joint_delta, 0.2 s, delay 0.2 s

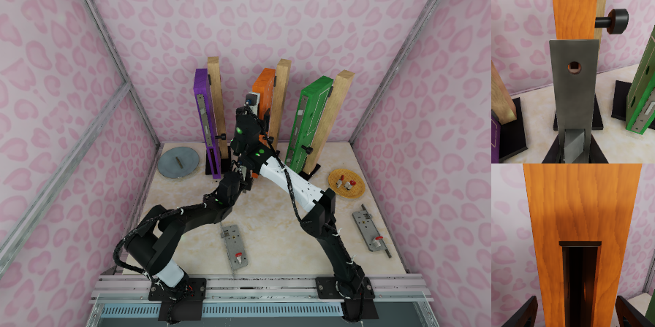R joints 47 134 141 6 68 -13, 506 8 430, 93 -37 8, -37 -93 1, 71. L joints -37 92 47 35 -14 -2, 411 49 205, 91 -38 -19, -38 -92 -1, 20. Camera -111 59 883, 63 0 -78, -1 -100 0

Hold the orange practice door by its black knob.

R500508516494504501429 L500507487513497498480
